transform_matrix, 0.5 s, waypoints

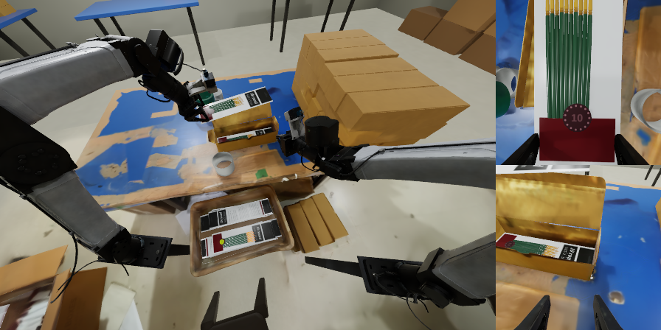R 413 -70 129, 79 45 -43, 50 -87 0, 43. L 455 232 198, 36 -36 -86, -89 -41 -20, 73. Camera 31 17 528, 52 8 -85, 8 -100 -4
right matrix: 0.369 0.498 0.785 0.413 0.213 -0.867 0.450 -0.070 0.905 0.001 -0.426 0.129; gripper: 0.043
left matrix: 0.279 -0.892 0.355 0.455 -0.842 -0.405 -0.356 0.232 0.462 -0.200 -0.864 0.198; gripper: 0.073

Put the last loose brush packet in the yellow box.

right matrix: 0.369 0.498 0.785 0.413 0.213 -0.867 0.450 -0.071 0.905 0.001 -0.426 0.129
left matrix: 0.258 -0.922 0.289 0.454 -0.927 -0.320 -0.196 0.227 0.273 -0.217 -0.937 0.174; gripper: 0.062
